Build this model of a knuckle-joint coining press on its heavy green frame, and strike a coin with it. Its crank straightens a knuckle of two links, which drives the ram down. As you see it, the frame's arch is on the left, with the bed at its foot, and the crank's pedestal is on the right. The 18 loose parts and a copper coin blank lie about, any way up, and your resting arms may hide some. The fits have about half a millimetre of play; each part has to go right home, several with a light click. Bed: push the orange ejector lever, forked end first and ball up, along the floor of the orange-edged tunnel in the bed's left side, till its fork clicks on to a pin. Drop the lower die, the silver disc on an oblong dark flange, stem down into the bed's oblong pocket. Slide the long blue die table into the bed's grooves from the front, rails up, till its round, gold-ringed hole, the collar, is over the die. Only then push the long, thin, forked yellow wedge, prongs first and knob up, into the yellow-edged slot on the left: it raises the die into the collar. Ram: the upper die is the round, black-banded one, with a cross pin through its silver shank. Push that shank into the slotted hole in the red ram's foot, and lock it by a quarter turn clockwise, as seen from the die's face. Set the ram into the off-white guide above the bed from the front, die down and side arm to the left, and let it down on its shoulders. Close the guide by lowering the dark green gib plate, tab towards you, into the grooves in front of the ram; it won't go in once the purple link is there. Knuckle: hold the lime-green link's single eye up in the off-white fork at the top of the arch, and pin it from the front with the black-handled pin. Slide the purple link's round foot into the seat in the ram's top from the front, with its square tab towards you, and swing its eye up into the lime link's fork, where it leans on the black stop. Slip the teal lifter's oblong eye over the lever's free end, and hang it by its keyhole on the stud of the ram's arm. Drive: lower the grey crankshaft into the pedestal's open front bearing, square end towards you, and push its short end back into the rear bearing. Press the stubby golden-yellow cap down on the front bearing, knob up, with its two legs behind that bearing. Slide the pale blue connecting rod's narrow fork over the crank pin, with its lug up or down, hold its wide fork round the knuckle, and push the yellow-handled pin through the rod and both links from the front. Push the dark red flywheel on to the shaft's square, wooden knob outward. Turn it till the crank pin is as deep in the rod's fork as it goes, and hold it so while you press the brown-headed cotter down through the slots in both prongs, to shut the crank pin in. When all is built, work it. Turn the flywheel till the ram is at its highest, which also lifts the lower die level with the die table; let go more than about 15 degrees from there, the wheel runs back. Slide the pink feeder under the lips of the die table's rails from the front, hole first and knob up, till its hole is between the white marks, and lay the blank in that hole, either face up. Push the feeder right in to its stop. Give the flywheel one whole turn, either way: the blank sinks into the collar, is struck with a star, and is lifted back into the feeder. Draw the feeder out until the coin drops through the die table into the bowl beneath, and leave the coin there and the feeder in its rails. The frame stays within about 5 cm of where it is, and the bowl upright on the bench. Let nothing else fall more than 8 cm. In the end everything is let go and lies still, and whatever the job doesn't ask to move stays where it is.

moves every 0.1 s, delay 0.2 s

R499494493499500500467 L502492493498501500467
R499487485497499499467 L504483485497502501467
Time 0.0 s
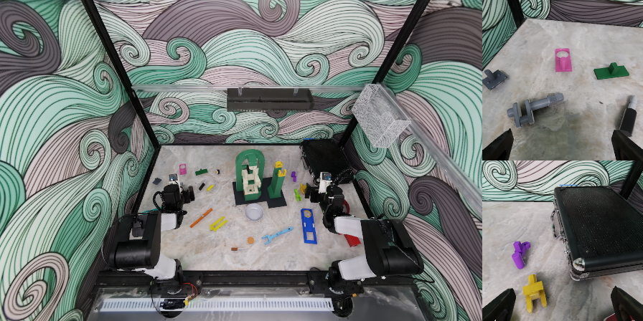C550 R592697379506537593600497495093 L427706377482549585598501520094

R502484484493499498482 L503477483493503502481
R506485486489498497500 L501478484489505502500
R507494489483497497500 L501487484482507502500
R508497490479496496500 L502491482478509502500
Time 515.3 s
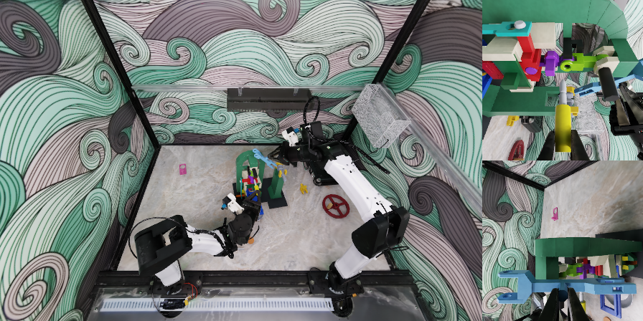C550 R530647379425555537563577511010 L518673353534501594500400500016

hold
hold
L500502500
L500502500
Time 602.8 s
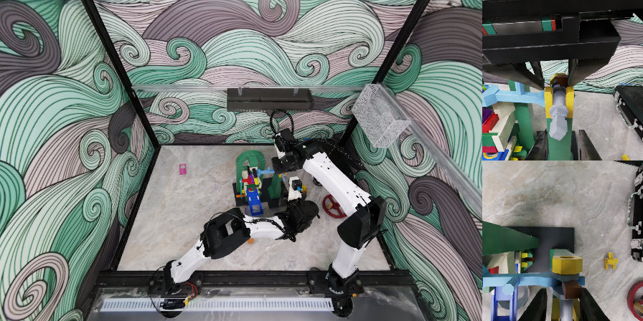C550 R543666380495588548598495520032 L547673366483501598598500517030

R497495506503500501500 L498491503502499495500
R497495506503500501500 L498491502501500495500
R498495505 L498492502501500496500
R499497504 L498493502
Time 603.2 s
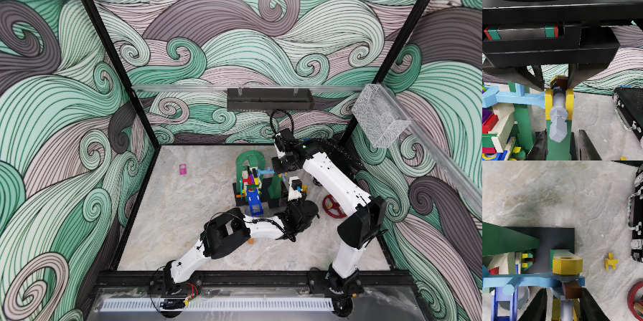C550 R543665380494587548598496520032 L547672366483500598598497517030

R499499503 L498493502
L498494501
L499494501
L499494500
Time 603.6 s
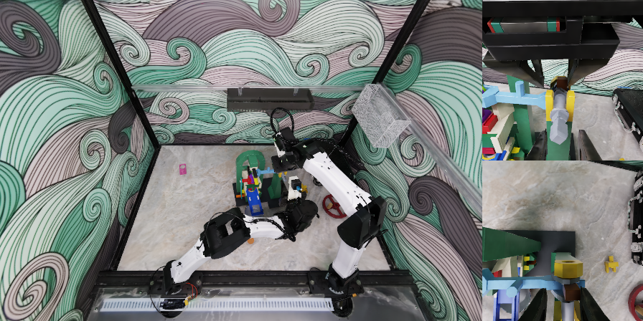C550 R543664381493586550598496520032 L547672367482500598598496518030

R501502500 L499494500
R501502500 L499494500
R501502500 L500496500
R501502500
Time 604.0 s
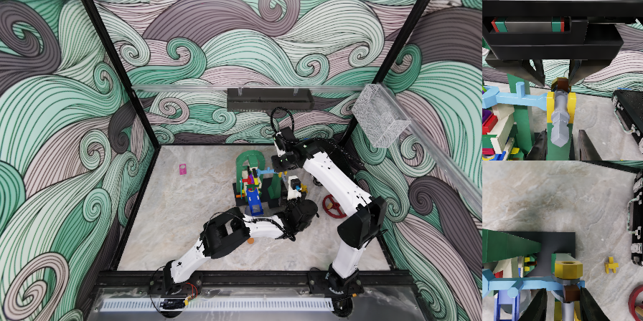C550 R543664381493586550598496520032 L547671367482500598598494518030

R501502500
hold
hold
hold
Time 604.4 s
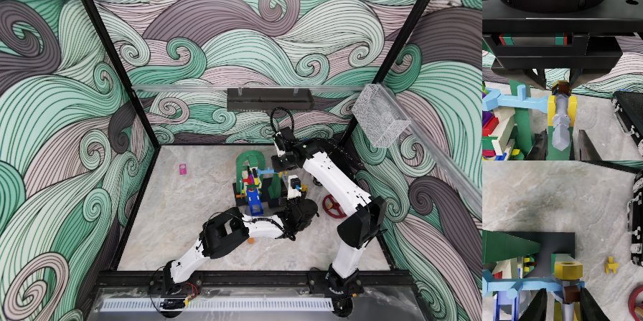C550 R543664381493586550598496520032 L547671367482500598598494518030

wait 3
R499499498 L500501498
R498497496 L500501496
R499494494 L501501492
R501491493 L501501489
R501488491 L502501485
R501486488 L502501481
R501484486 L502501477
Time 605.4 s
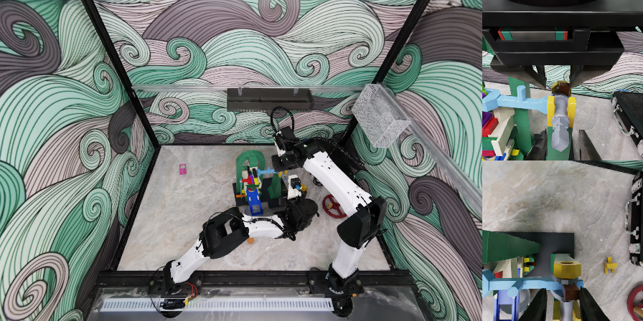C550 R543663381494586551598496519032 L547671366482500598598494518030

R501483484 L502501475
R512481479496499501525 L492502467499499503500
R524479475495498502525 L484503460499500505500
R522484477495498502513 L484503468499499505500
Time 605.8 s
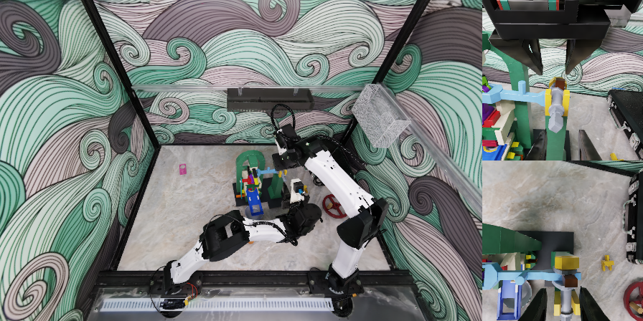C550 R543658379494586551598495520044 L549670360484500599598494516030

R530489477494496504500 L475500476499500505500
R533497476493494505500 L465500483498501508500
R536505475491492506500 L457502484498502510500
R534514478490492505500 L457498490498503511500
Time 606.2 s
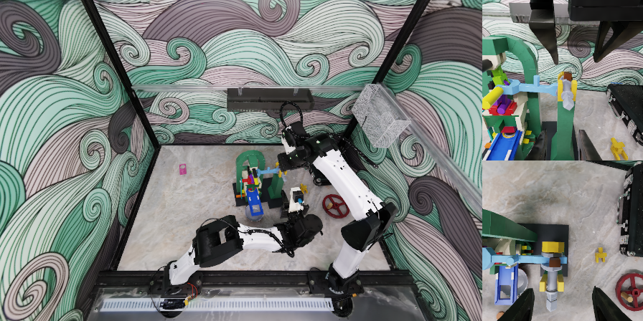C550 R552656376492588547598498522057 L543670351486501599599500514030

R528518481491491506500 L459497496497503511500
R525522484491490506500 L458498500496504513500
R515514487494492506500 L470500502497503511500
R512514494497493506500 L469503505496503513500
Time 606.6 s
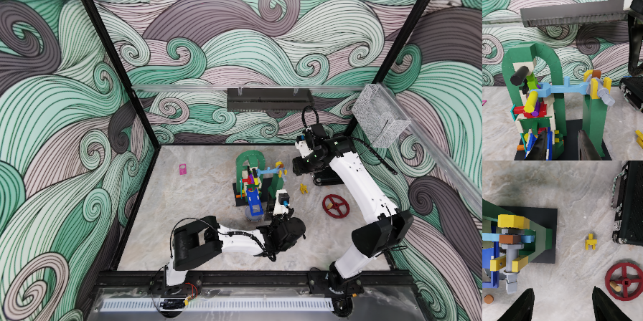C550 R565663372489593536597502524057 L528667349489502599599508511030

R512517498498494505500 L468506507495504516500
R516524499497495505500 L460507508494504519500
R520528501498497505500 L456505510493503518500
R518530502499496505500 L458506510492503518500
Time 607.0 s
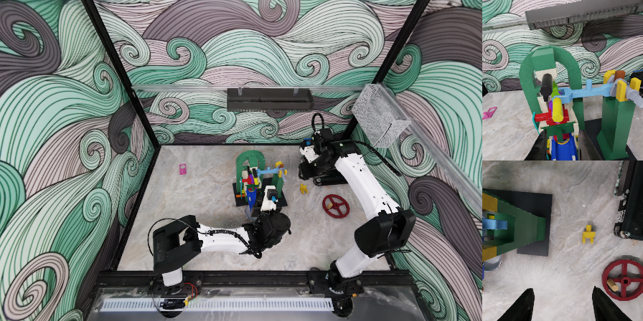C550 R572670372486594530596505527057 L517665351490505599598518509030

R516532502500496505500 L459511511491504518500
R512531505502496504500 L459517510489504518500
R510533508503497503500 L459520509489504516500
R507534510503497502500 L460520508488504515500
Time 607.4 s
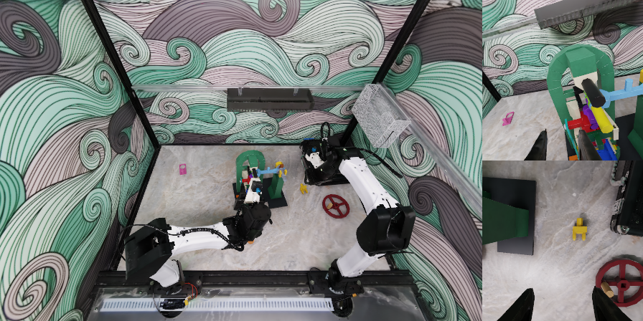C550 R580682372485595527596507527057 L502662356490510599596529506030

R504535514501498501500 L460523507488503513500
R501536518500499499500 L460525506487503511500
R499538519499500498500 L461527505487503510500
R499536515498501497500 L461529503486502508500
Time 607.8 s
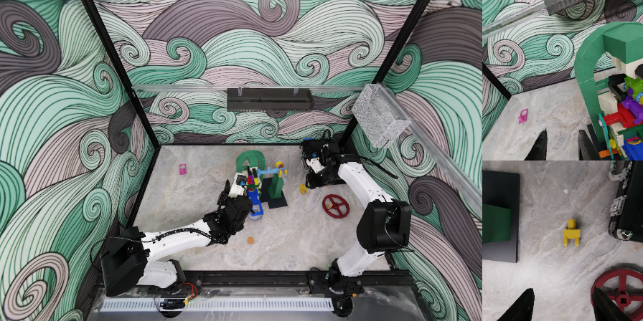C550 R583693376486595527596506528057 L487663359489518598593536503030

R500533512498501497500 L461529502485502506500
R499530510498501497500 L461530501485502505500
R496527506 L461530499483502504500
R495526503499501499500 L462531498482502503500
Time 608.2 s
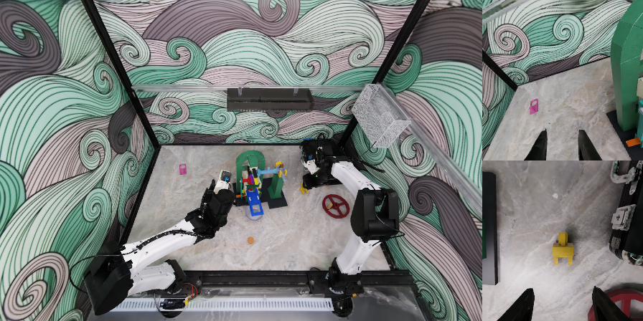C550 R584703382490596526596502527057 L473667361487528595593538502030

R495524500 L463531497481502502500
R495517499 L463530495479502501500
R495511497 L464528493477502500500
R495506496 L475522493480503500500
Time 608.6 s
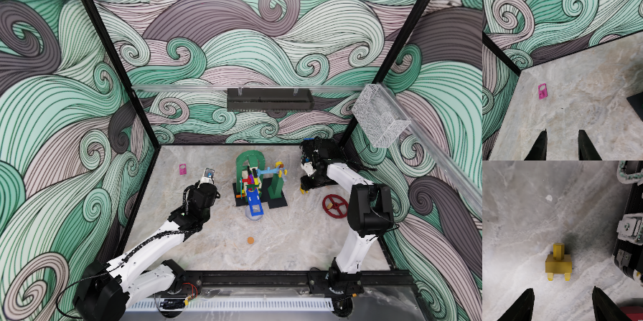C550 R584710384492596526596500528057 L457672362484542589593536500030

R495505494 L477515491479504498500
R495505493497501501500 L476512489477505496500
R494506492497501501500 L471509484475504494500
R495505493497501501500 L473509479473504492500
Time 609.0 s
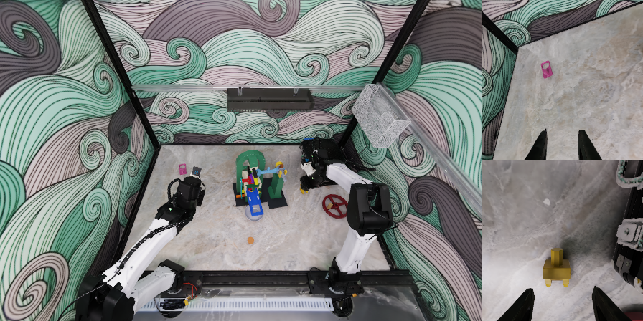C550 R584710385492596528596500527057 L446675360484560579594532495030

R497504494 L483514470472506489500
R499501497 L489516465473506487500
R500501497 L497516470479507490500
R500501497 L503515472483506490500
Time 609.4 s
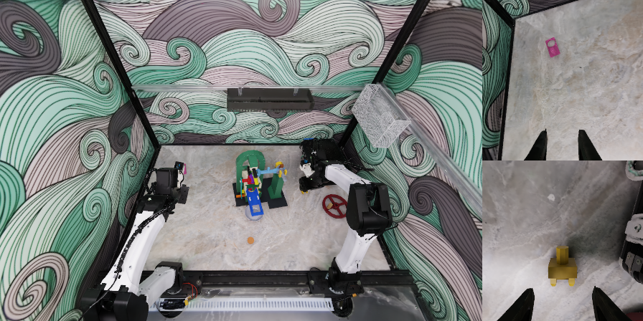C550 R583711384492596526596501526057 L434673354488576564598521493030

R500501498 L505513475486506491500
L503510477489504492500
L502506482492503493500
L504504485494503494500
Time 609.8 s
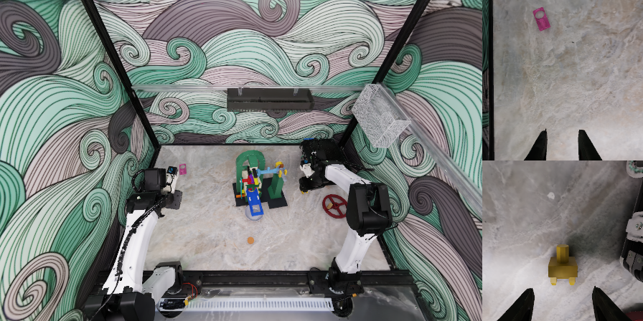C550 R583711383492596525597501526057 L433676346497585553599510489030

L504503488495503495500
L504503490496503496500
L504503490497503497500
L503503491497502497500
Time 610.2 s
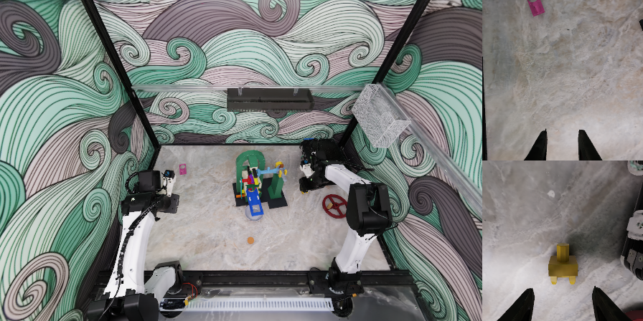C550 R583711383492596525597501526057 L433676342502587549599504489030

L503503491497502497500
L502504494497502498500
L502504497498503498500
L502503499499503499500
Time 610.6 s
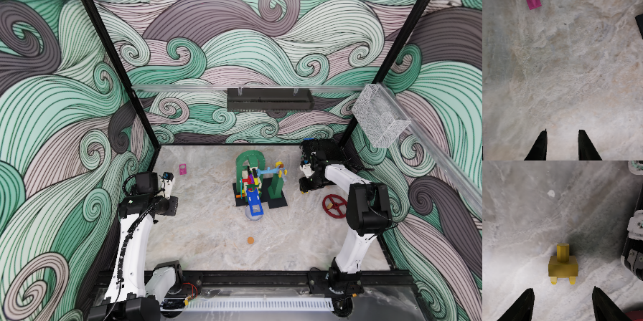C550 R583711383492597525597501526057 L434676339504588548599501489030

L502503500
L502503500
L502503501
L502504501
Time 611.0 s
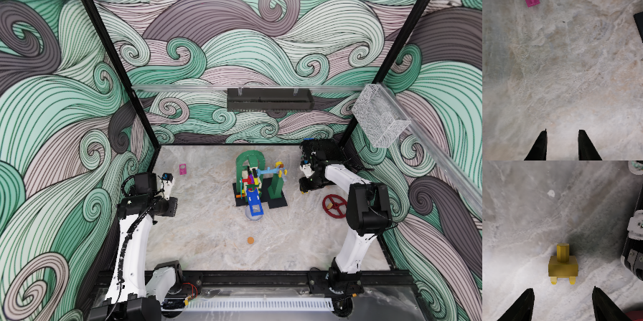C550 R583711383492597525597501526057 L434676339505588548599500489030

L501504501
L501504500
L501503500
L500503500
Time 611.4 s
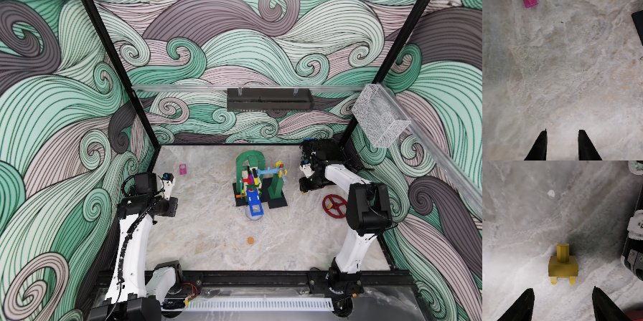C550 R583711383492597525597501526057 L434676339506588547599500487030

L500503500
L500502500
hold
hold
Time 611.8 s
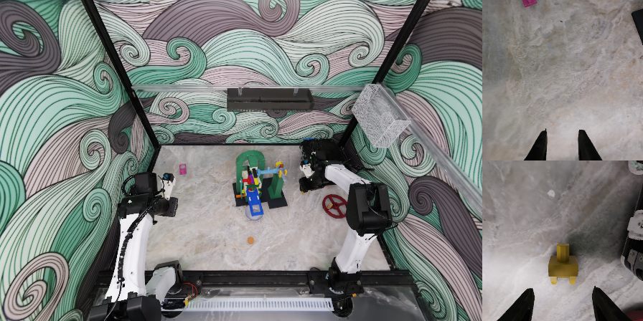C550 R583711383492597525597501526057 L434677339506588547599500487030

hold
R500504503
R499509505
R499513506
R498513508
R498509508
R498508507
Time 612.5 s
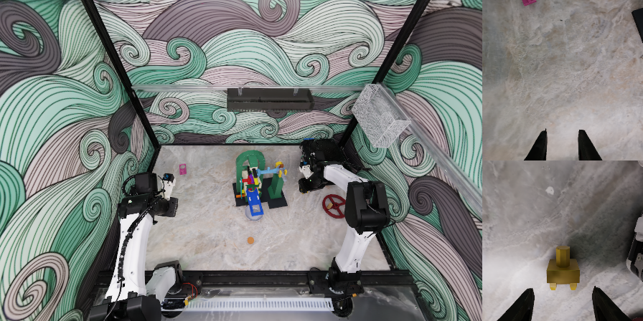C550 R583715383492597523597501526057 L434677339506588547599500487030

R498508506
R498507504
R498507503
R498507502
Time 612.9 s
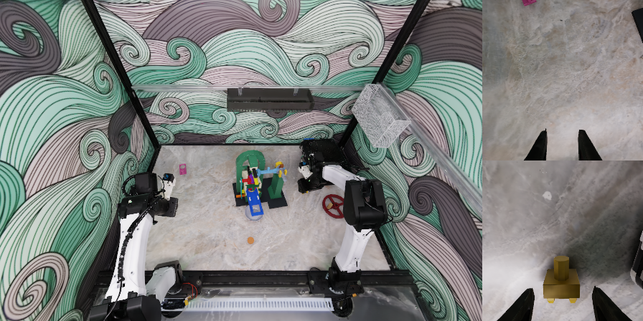C550 R583717385492597524597501526057 L434677339506588547599500487030

R498508501
R498508500
R498507499
R498506499
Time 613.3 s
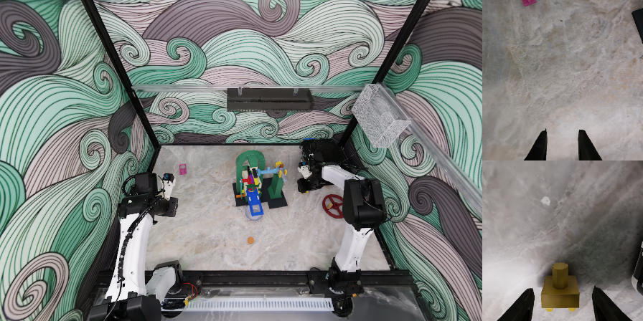C550 R583718386492596525597501526057 L434677339506588547599500487030

R498505498
R498505498
R499504498
R499504498
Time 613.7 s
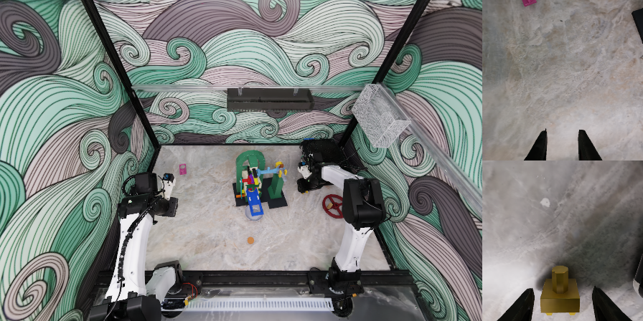C550 R583718386492596525596501526057 L434677339506588547599500487030

R499504498
R499503498
hold
hold
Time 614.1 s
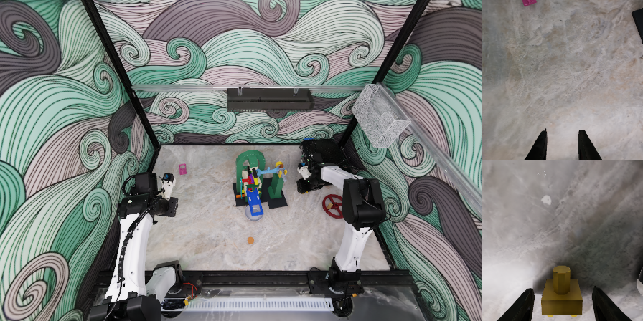C550 R582720386492597525596501527057 L434677339506588547599500487030

hold
hold
R500500500499501500460
R500500500499501500460
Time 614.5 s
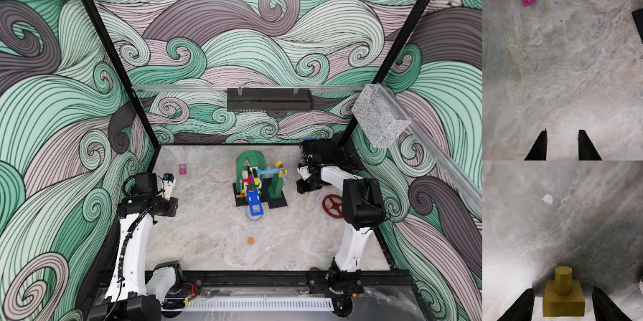C550 R582720386492596525596501527057 L434677339506588547599500487030

R500499500500500500461
R500499500500500500471
R500499500500500500471
R500499500500500500471
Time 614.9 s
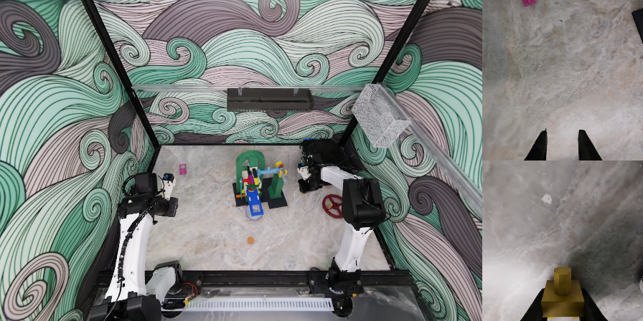C550 R582720386492596525597501526030 L434677339506588547599500487030

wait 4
R500497500
R500495500
R500491500
R500486500
R499472497500499500490
R497459495500498500490
R496463482500494501490
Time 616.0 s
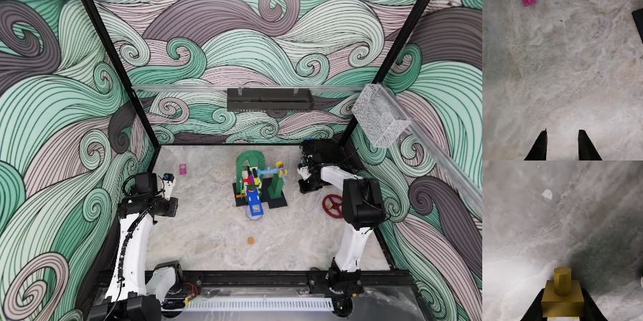C550 R582719385492597522597502526030 L434677339506588547599500487030

R496471469500491502490
R497483461499489503490
R500491455500486503490
R503492457503485503490
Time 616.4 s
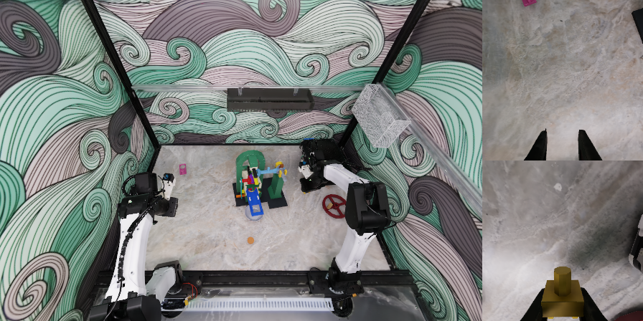C550 R582712378491597521595502530030 L434677339506588547599500487030

R504489465506486503490
R506489477508487502490
R506494486509489501490
R506499487507490500490
